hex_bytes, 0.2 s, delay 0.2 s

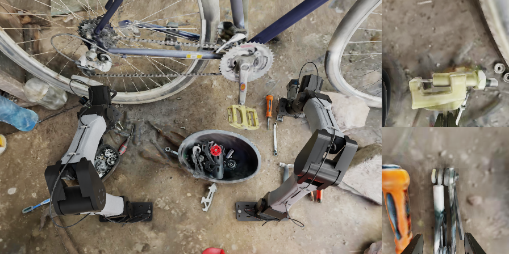R 401 870 358, 0 96 27, 99 3 -13, 43. L -328 840 298, -27 93 25, 60 -3 80, 5. Camera 910, 1 95 31, 100 -1 0

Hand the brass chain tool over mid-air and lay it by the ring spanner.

7587736F18F782B8AA8626F381978E6E575E7C4FFF
